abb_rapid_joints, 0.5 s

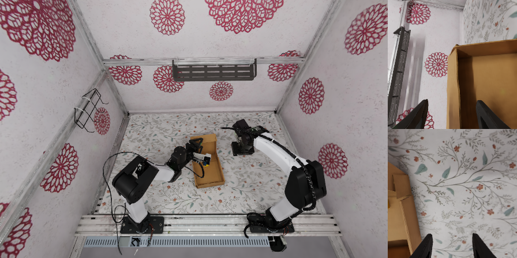R joints 22 93 76 -61 4 18, 321 -188 133, 24 1 -97, 7 -100 1, 49. L joints -36 103 37 57 3 83, 373 16 147, 76 -63 -14, -18 0 -98, 61. Camera -126 41 891, 63 1 -78, -1 -100 -2
T_ROB_R: MoveAbsJ [21.7,93.5,76.2,-60.8,3.7,17.8], vmax, fine, tool0;
T_ROB_R: g_MoveTo 48.5;
T_ROB_L: MoveAbsJ [-35.7,102.6,37.0,57.3,3.2,83.4], vmax, fine, tool0;
T_ROB_L: g_MoveTo 61.3;

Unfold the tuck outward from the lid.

T_ROB_R: g_MoveTo 49.5;
T_ROB_L: MoveAbsJ [-36.7,108.6,45.0,55.7,2.3,82.9], vmax, fine, tool0;
T_ROB_L: g_MoveTo 61.9;
